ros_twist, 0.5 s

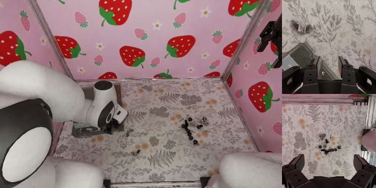R 321 -385 519, 0 0 -100, -100 -1 0, 85. L 289 215 101, -5 5 -100, -86 51 7, 32. Camera -114 53 866, 64 0 -77, -2 -100 -2

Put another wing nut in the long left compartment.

right_twist: {linear: {x: 0.000, y: 0.000, z: 0.000}, angular: {x: 0.00, y: 0.00, z: 0.00}}
right_gripper: {position: 0.085}
left_twist: {linear: {x: -0.139, y: -0.192, z: -0.031}, angular: {x: 0.12, y: -0.04, z: 1.18}}
left_gripper: {position: 0.032}
